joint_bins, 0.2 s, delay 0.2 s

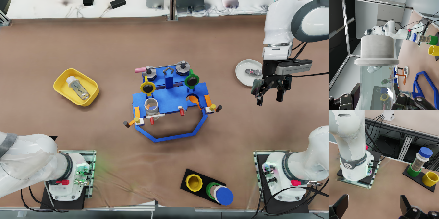R joints 110 -46 -76 -129 -11 76 -140, 230 -361 295, -75 -8 -66, -22 97 14, 84. L joints -139 -34 -60 -149 41 73 -47, -228 396 413, 46 -89 0, -13 -6 -99, 53. Camera -14 30 934, 33 2 -94, 0 -100 -2

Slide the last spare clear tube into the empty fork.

131 130 125 131 122 127 128 254 137 131 134 123 138 137 108 38
